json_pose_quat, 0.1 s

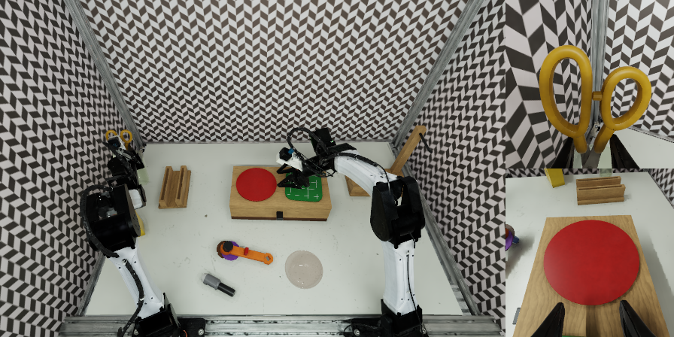R 441 -27 139, 3 83 -56, 100 -3 0, 51. L 548 533 177, 92 39 -4, 39 -92 1, 34. Camera -119 57 879, 63 1 -77, 0 -100 -2
{"right": {"position": [0.441, -0.027, 0.139], "rotation": [0.326, -0.633, -0.614, -0.340], "gripper": 0.051}, "left": {"position": [0.548, 0.533, 0.177], "rotation": [0.135, -0.706, -0.146, -0.680], "gripper": 0.034}}

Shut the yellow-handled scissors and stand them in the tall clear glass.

{"right": {"rotation": [0.326, -0.633, -0.614, -0.341], "gripper": 0.050}, "left": {"position": [0.549, 0.533, 0.174], "rotation": [0.133, -0.709, -0.147, -0.677], "gripper": 0.000}}
